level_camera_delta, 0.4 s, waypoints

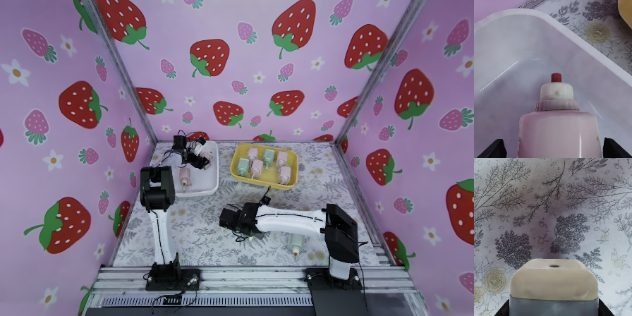R 73 782 303, 20 88 43, 84 7 -53, 55. L -196 819 678, 46 71 53, 76 0 -65, 75. Camera 889, 0 77 64, 100 1 0

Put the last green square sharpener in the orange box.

R543438602495486492489 L489411411492500504501
